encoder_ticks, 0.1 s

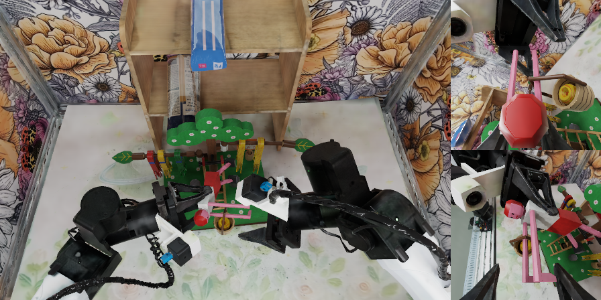R joints 36 77 93 -62 -35 -30, 209 -36 347, 14 80 -58, 98 -17 0, 66. L joints -28 62 49 9 43 69, 248 40 341, 32 -95 -4, -39 -9 -92, 34. Camera -8 14 926, 53 -2 -85, -2 -100 1
2455,2928,3108,1345,1648,1702,66,1730,2749,2605,2153,2537,2832,34

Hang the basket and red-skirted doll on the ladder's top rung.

2407,2921,3158,1249,1598,1649,66,1732,2747,2605,2153,2538,2832,23
